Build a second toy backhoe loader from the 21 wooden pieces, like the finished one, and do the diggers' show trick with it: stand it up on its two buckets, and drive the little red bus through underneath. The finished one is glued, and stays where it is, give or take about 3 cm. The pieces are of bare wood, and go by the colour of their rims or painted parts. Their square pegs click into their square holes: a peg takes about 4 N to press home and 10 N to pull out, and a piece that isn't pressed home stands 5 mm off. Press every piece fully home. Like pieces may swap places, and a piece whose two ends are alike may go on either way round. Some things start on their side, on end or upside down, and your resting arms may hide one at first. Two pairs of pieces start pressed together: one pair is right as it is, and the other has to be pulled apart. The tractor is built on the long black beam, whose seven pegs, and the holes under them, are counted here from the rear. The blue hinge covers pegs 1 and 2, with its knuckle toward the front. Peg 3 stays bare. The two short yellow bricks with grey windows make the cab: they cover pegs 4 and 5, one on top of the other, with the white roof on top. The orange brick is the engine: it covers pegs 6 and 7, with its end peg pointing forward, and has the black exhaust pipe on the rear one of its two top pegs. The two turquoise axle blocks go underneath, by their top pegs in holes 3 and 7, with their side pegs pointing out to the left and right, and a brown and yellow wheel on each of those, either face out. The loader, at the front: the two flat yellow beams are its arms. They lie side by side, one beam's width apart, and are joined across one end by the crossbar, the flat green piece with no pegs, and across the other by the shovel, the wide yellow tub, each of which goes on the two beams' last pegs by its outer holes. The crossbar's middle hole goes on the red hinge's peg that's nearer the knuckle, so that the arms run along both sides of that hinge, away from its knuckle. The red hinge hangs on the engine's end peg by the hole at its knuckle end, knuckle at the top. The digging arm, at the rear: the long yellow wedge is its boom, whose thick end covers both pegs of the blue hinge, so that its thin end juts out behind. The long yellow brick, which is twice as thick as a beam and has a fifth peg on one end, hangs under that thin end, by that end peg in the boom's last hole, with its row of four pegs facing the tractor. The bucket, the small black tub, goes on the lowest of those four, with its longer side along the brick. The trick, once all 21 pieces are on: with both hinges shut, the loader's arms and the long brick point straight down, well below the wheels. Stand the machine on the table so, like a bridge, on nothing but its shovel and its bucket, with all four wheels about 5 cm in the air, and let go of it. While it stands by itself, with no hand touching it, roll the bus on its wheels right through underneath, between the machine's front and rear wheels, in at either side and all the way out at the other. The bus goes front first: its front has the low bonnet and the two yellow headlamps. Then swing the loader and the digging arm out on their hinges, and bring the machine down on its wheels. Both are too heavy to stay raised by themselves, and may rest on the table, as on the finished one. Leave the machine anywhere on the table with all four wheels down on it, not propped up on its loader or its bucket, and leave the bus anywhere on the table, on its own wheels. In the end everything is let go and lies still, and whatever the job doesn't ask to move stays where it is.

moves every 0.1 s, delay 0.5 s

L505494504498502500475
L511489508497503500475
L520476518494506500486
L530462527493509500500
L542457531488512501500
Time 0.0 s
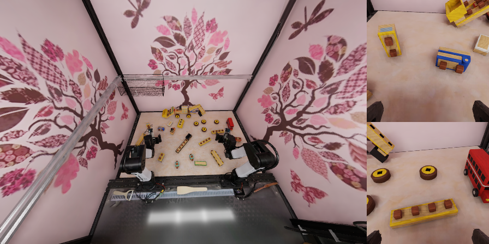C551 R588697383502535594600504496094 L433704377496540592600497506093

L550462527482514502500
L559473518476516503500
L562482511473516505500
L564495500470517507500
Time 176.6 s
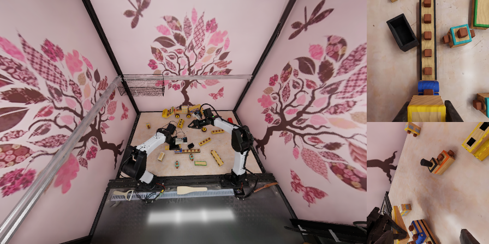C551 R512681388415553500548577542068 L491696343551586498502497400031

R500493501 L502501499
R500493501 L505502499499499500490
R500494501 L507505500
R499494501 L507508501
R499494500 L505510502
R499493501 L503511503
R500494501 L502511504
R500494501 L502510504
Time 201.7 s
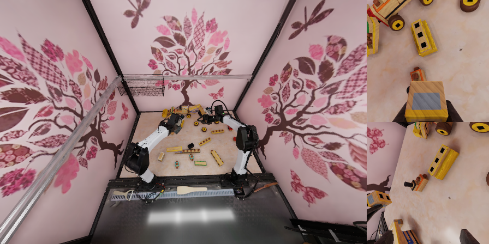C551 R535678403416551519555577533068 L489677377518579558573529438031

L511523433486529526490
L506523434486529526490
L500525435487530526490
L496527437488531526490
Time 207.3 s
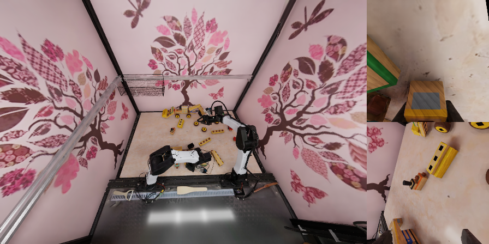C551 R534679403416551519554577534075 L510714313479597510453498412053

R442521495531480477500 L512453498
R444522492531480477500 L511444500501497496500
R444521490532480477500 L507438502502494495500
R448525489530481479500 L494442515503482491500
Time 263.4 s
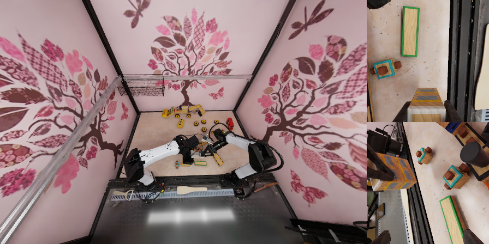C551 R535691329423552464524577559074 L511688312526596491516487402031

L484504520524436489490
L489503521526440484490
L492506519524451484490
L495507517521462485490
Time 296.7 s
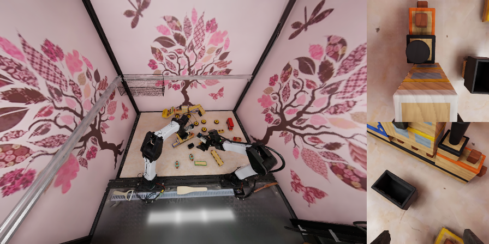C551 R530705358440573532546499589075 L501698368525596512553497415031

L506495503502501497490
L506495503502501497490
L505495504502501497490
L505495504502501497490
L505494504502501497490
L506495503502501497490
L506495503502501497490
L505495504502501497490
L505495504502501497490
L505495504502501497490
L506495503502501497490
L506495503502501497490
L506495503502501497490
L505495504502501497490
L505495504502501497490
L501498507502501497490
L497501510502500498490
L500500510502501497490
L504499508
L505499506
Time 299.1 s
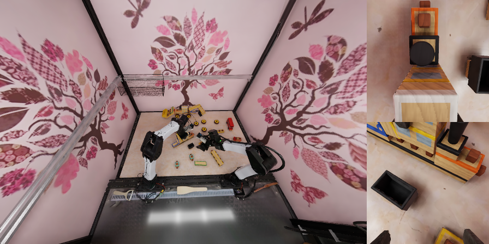C551 R530705358440573532546499589075 L500699369525596512552498414031

L500497504
L499498503
L498498502
L498497501
L498496501
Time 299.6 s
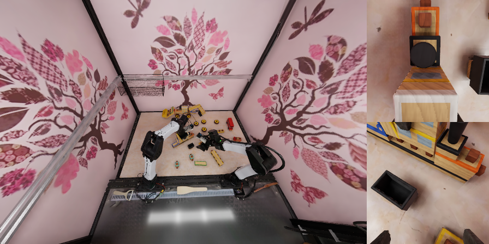C551 R530705358440573532546499589075 L500699369524596512551498414031

L499495502
L500496502
L500498502
L500500502
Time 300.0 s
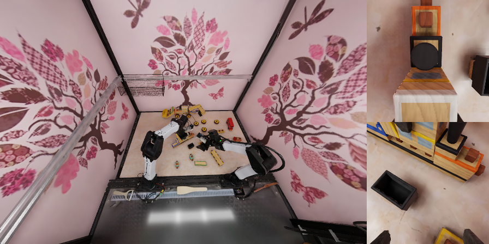C551 R530705358440573532546499589075 L500701370525596512551498414031

L500497503
L501495503
L501494503
L501494503
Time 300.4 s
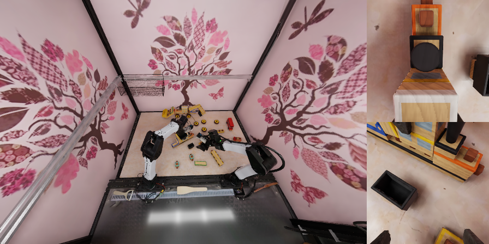C551 R530705358440573532546499589075 L500701369525596512551497414031

L501494503
L501493503
L501493503
L501493503
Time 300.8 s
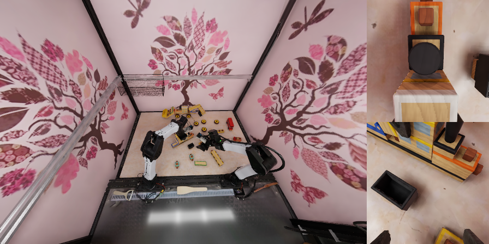C551 R530705358440573532546499589075 L499703369525596512551497414031

L501493503
L501493503
L501493503
L502494503
L502494502
L502494502
L502494502
L502494502
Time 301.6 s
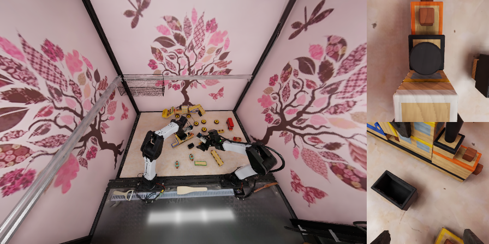C551 R530705358440573532546499589075 L499703369526596512551497414031

L502494502
L502495502
L502497501
L502499501
L502499501
L502499501
L502499501
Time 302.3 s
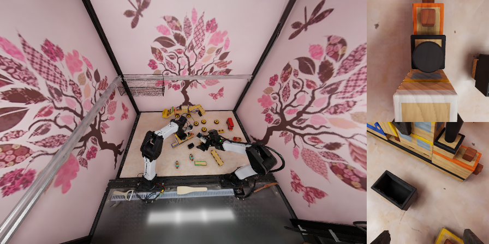C551 R530705358440573532546499589075 L499702370526596512551497414031

L502499501
L502499501
L502499500
L501499499
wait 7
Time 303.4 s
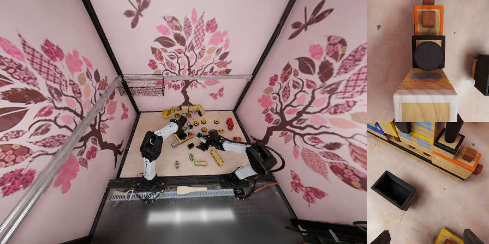C551 R530705358440573532546499589075 L499701370527595513551497414031

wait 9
L501501498499500500490
L503501496
L502501497
L501501498
L501501498
L501501498
L501501498
L502500498
L501500498
L501500498
L501501498
L501500498
L501500498
L501500498
L501500498
L501500498
L501500498
L501500498
L501500498
hold
hold
hold
hold
hold
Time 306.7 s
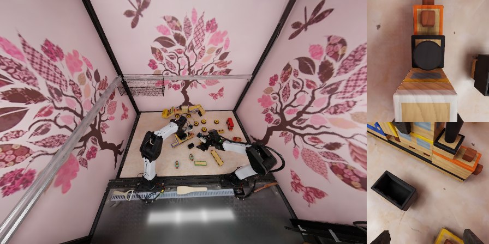C551 R530705358440573532546499589075 L499701369527595513552497414031

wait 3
L499500501
L497500502
L497502502
L498503502
L498505502
L498506502
L497508503
L497508503
L498509503
L498510503
L498509503
L497508503
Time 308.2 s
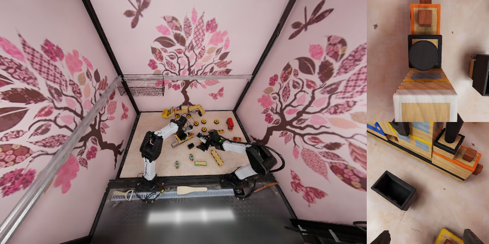C551 R530705358440573532546499589075 L499702369527595512551497414031

L497508503
L497508503
L497508503
L498508503
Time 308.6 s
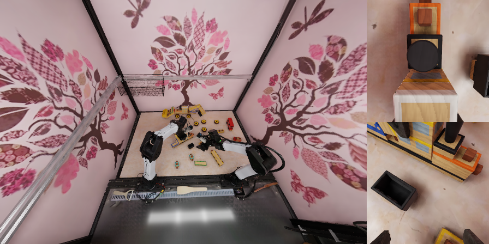C551 R530705358440573532546499589075 L500703369527595513551497414031

L498508502
L499508501
L499508501
L499508501
L499508501
L499508501
L499508501
L499508501
L499508501
L500508501
L501499500
L502491498500501500490
L502487499
L501483499
L498482501
L497481503499500501490
L497483503
L499485503
L499491502
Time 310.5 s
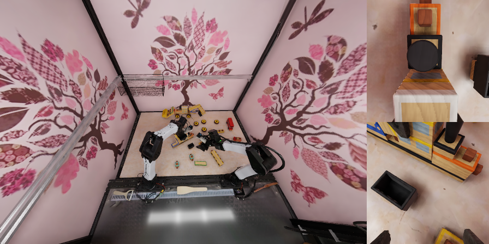C551 R530705358440573532546499589075 L499702369528595513551497414031

L499493502
L499495503
L499496503
L499498503
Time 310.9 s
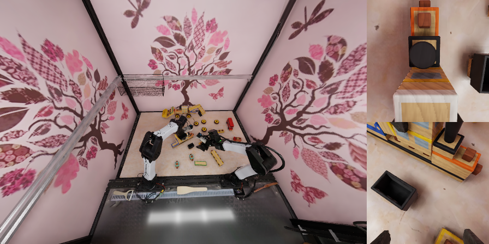C551 R530705358440573532546499589075 L499700369527595512551497414031

L499499503
L499500503
L499501503
L499502503
L499502502
L499502502
L499502502
L499502502
L499501502
L499501502
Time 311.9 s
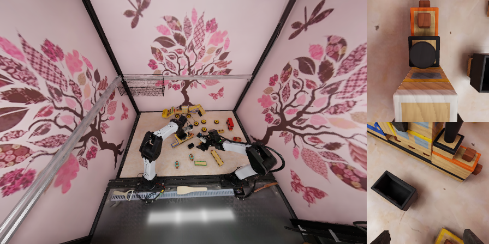C551 R530705358440573532546499589075 L500700369527595512551497414031

L499501502
L499501502
L499500502
L499500502
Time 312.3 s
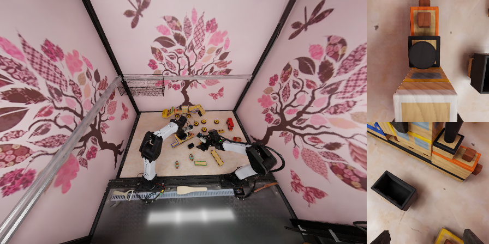C551 R530705358440573532546499589075 L499701369527595512551497414031

L499500502
L499499502
L499499502
L499499502
L499499502
L499499502
L500498502
L500498502
L500497501
L500496501
L500496501
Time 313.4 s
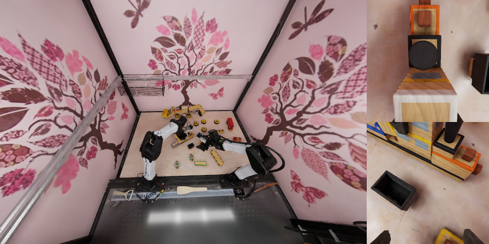C551 R530705358440573532546499589075 L499701369527596512551496414031

L500496501
L500496501
L500496501
L500496501
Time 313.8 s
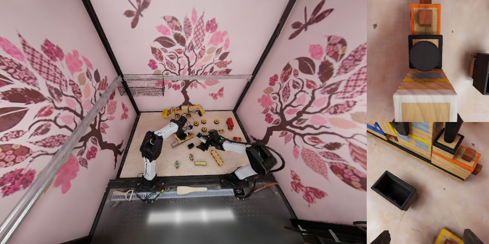C551 R530705358440573532546499589075 L499702369527596512551496414031

L500496501
L500497501
L501498501
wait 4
L500501500
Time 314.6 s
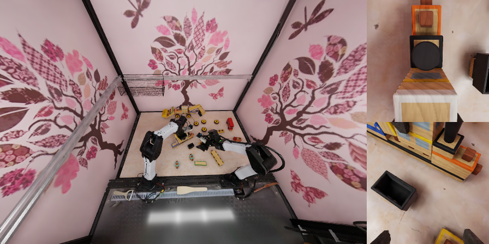C551 R530705358440573532546499589075 L499701369527596512551496414031

L500502500
L500504500
L500506500
L500507500
L500508500
L500510500
L500511500
L500512500
L500513500
L499511499
L499509499
L499508499
L499507499
L499507499
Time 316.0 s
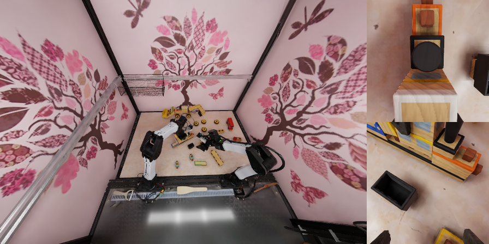C551 R530705358440573532546499589075 L499702370527596512551496414031

L499507499
L499507499
L499507499
L499506499
L499504499
L499502499
L499502499
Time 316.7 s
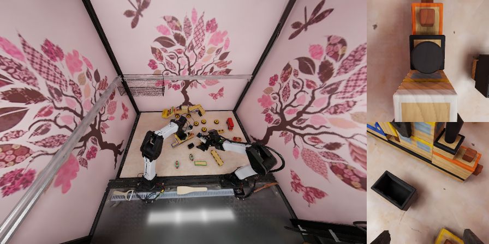C551 R530705358440573532546499589075 L499703370527596512551496414031

L499502499
L500502499
L499502499
L499502499
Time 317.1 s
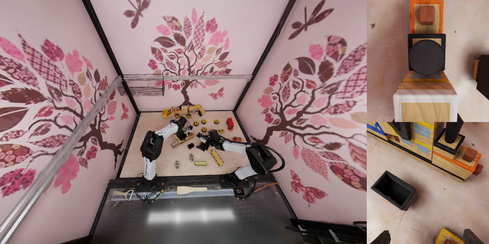C551 R530705358440573532546499589075 L499704369527595512551496414031

L499502499
L499502499
L499502499
L499502499
L497514494497500503490
L494526489495500506490
L488536484491500509490
L481545479488499513490
L477548476486499515490
L474554472484499516490
L474554472484499516490
L474553472484499516490
L489524487493500507490
L503495502501500499490
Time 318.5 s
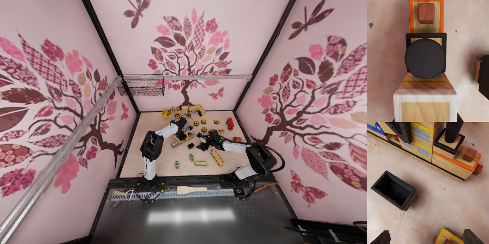C551 R530705358440573532546499589075 L499705369527595513551497414031

L502498500
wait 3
R505493497499500499500 L500489500
R509485494499500498500 L500479500
R516469488499499495500 L500465499
R520454483501498493500 L501451499
R526442474501497490500 L503443493501502499490
R532441464499497486500 L503441484501503499490
R534446453498496480500 L502445469501506499490
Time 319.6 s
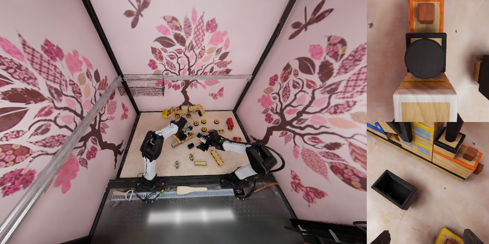C551 R530705358441574532546499589075 L499705369527595512551497414031

R534451446497495477500 L504446459501509499490
R530459438499494473500 L504447453502511498490
R528464435501494471500 L503452452502511497490
R521474433507493470500 L500461450502511497490
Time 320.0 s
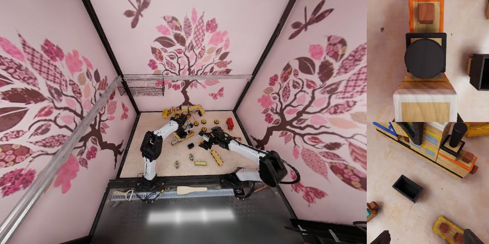C551 R534685353443574534543492590075 L500695369526596511551496414031

R518480435512495470500 L498470448501511498490
R508496441519496473500 L496477446500512498490
R501504451525499477500 L496481447500513498490
R491518465529501483500 L493485447500513498490
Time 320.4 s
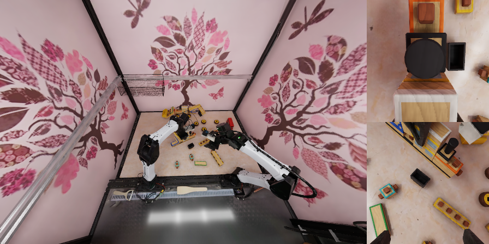C551 R538665337453581534532480593075 L502684358527596509543496410031

R480524475532502489500 L492488447500513497490
R472533485531502496500 L491493448501513497490
R464539488530500501500 L490497449500513496490
R459540492526499506500 L491503455500512496490
